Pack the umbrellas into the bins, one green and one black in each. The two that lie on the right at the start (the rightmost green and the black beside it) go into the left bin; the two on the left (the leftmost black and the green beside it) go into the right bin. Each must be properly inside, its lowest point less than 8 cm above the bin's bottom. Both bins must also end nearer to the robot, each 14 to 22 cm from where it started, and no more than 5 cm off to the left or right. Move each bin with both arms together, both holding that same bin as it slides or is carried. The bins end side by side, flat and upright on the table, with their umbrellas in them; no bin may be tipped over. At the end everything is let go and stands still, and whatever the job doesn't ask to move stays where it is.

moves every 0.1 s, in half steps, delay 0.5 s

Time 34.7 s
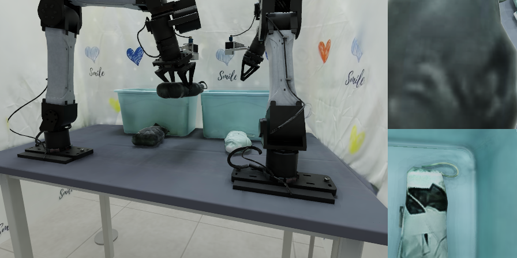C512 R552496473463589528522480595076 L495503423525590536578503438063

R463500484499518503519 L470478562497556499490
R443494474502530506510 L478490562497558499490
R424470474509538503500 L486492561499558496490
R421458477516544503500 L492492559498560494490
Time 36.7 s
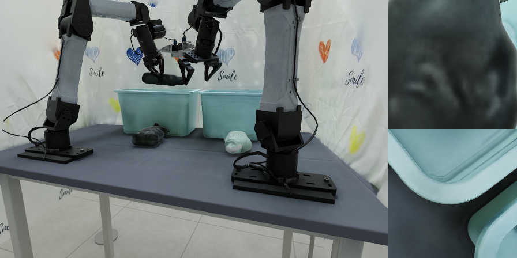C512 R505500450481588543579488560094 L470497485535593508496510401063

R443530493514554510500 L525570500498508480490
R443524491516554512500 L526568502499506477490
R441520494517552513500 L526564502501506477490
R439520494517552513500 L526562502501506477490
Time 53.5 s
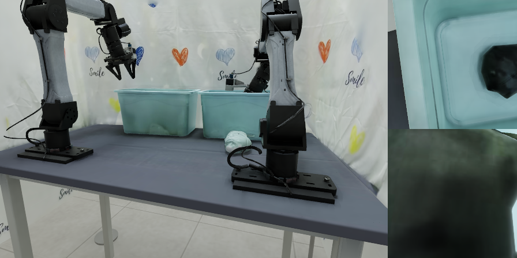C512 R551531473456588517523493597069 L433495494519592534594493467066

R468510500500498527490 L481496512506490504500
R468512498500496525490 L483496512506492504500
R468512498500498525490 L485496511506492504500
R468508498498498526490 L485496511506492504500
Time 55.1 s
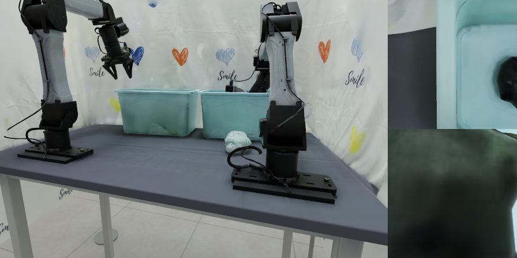C512 R550537474452585519523491597069 L429495496514592538597495477066

hold
hold
R502500499499500498519
R502498499499500498519
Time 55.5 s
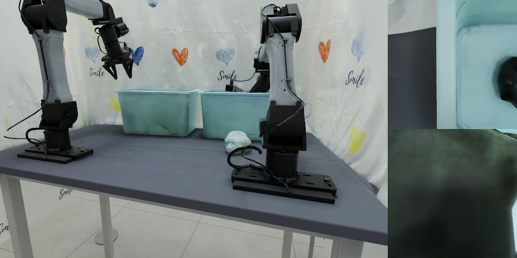C512 R548537474447583520523492597069 L429495496514592538597495477066

R502498499499500498517
hold
R504480501
R504462501
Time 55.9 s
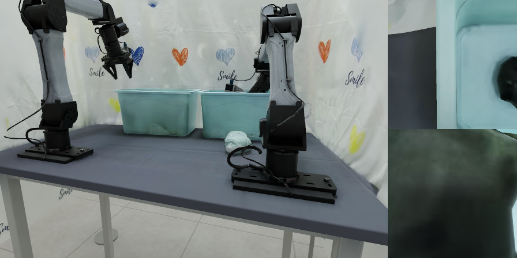C512 R547537474446582519523492597069 L429495496514592538597495477066

R505422503
R504394501
R503368495
R503356489
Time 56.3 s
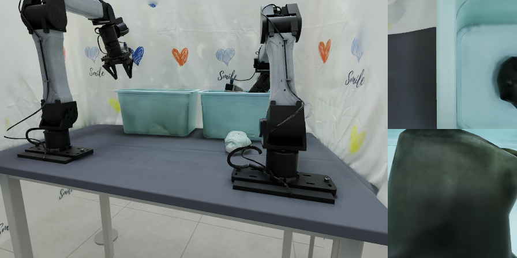C512 R547536473445581519523493597086 L429495496514592538597495477066

R500352479501500496500
R498360473504500494500
R479398467503500495480
R462422466503502495480
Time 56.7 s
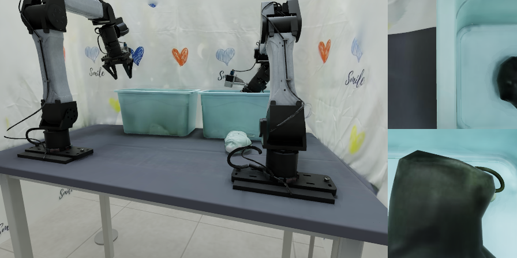C512 R547525476445581520523491597086 L429495496514592538597495477066

R440456465492502496489
R423468468488502495500
R419482469486504494500
R424492472483506493500
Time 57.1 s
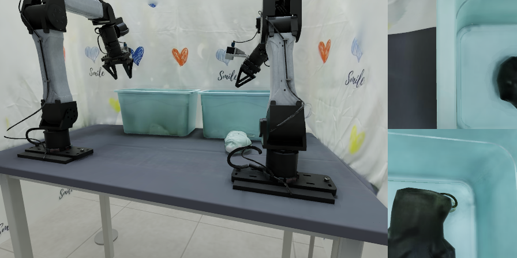C512 R548500477447580528523482596082 L429495496514592538597495477066

R429496474485508492500
R431498474484510490500
R429500474490510488500
R427500475494510489500
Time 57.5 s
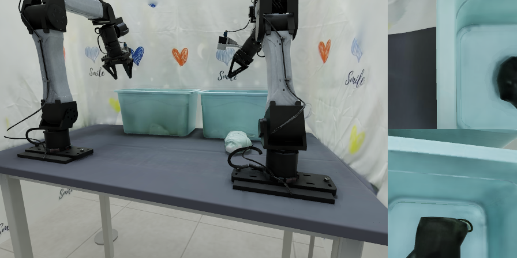C512 R537494473445580523520486597067 L429495496514592538597495477066

R428500479499510490500
R429496489503510491500
R431496493505510490500
R429498495507510489500
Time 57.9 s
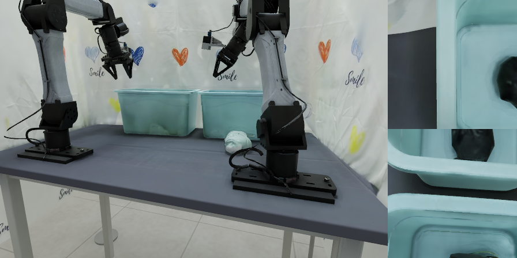C512 R523494469445582515518494598067 L429495496514592538597495477066

R456496499508512491500
R461492502508512491500
R466490505508512493500
R463490503510510493500
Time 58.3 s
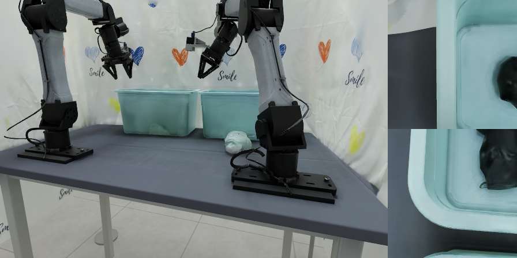C512 R509496464447584510517499598067 L429495496514592538597495477066

R470490505511508494500
R477490507511508494500
R484492509509508495500
R483492507509508495500
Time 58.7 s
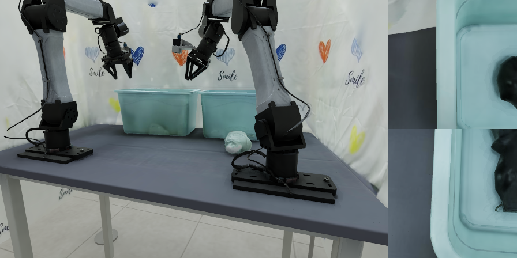C512 R499497461450586509518500598067 L429495496514592538597495477066

R479492507509506495500
R480492509509506495500
R483492512509506495500
R485492513509508495500
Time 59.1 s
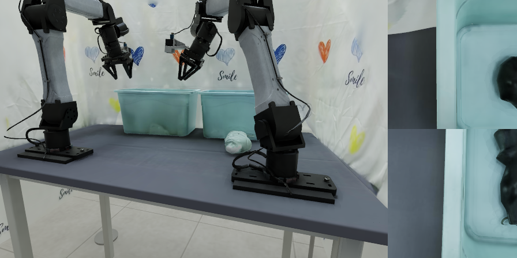C512 R494497460451587509519500598067 L429495496514592538597495477066

R484494516509506495500
R488498516509506495500
R493498519509506495500
R498502520509506495500
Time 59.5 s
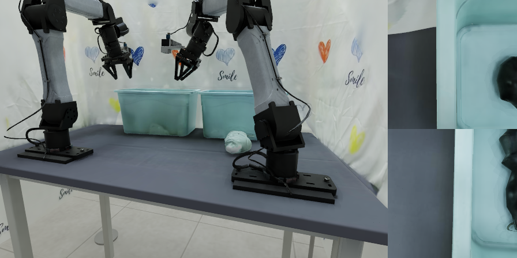C512 R491497458451587509519501598067 L429495496514592538597495477066

R500502519509506495500
R498502520509506495500
R500502519507506496500
R499502515508504498500
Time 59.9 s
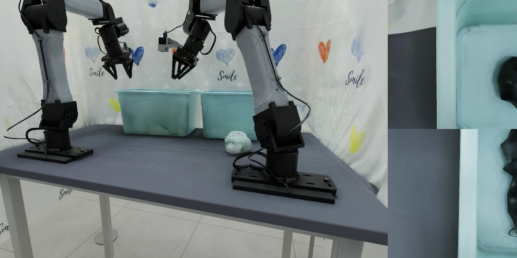C512 R488496457452587509519500598067 L429495496514592538597495477066

R500500513506504498500
R499502509
R501502502
hold
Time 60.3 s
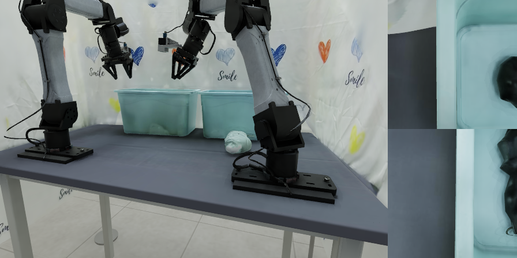C512 R488496458453587511520498598067 L429495496514592538597495477066

R501504496
R501504496
R501502496
R499496498
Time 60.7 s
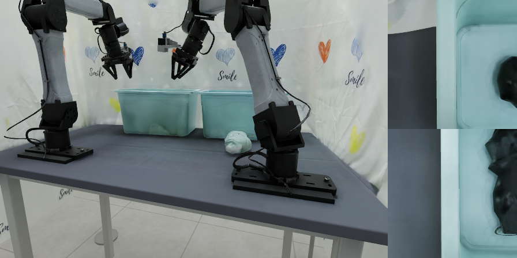C512 R488496460454587515522495597067 L429495496514592538597495477066

R499494498
R499494498
R499496498
R499494498
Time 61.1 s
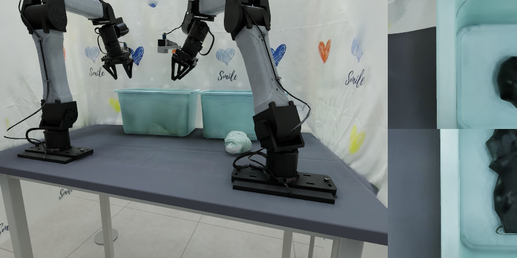C512 R488497460454588514522495597067 L429495496514592538597495477066

R499496498
R499496498
R499496498
R499496498
R499496498
R499496498
R494514500 L502518506494500502500
R490532501 L502536512489500504500
R485552505499498503500 L502560518480500504500
R480558511 L504580526475502506500
R480552515506500504500 L502584527473502507500
R477546514506500504500 L501574523477502505500
R481530512508500504500 L500554519482502504500
R483518514508500506500 L499540517488502502500
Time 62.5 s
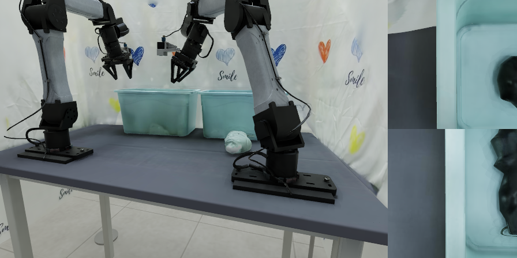C512 R488502459455588512521498598067 L429497496513593535597495477066

R490512514508502504500 L501530516490502501500
R495512510505502503500 L500524515492500501500
R496504508 L500516515
R497502505 L499510511
